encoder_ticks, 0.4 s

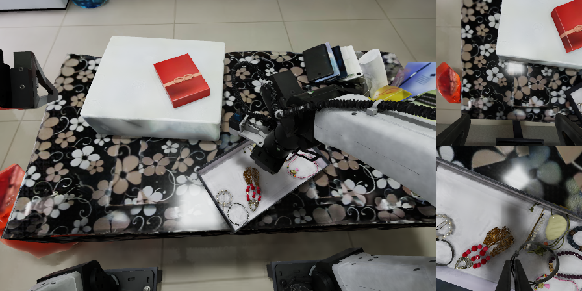R joints 18 89 55 -48 -9 -34, 264 -119 69, 9 19 -98, 79 -61 -4, 5. L joints 14 77 98 -84 6 10, 273 280 313, 45 1 -89, 4 -100 1, 94. Camera 52 0 566, 46 -3 -89, -4 -100 2
2250,3055,2673,1503,1950,1662,5,2204,2924,3160,1090,2113,2164,94

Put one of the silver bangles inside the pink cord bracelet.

2187,2996,2633,1511,2005,1862,0,2204,2924,3160,1090,2113,2164,94
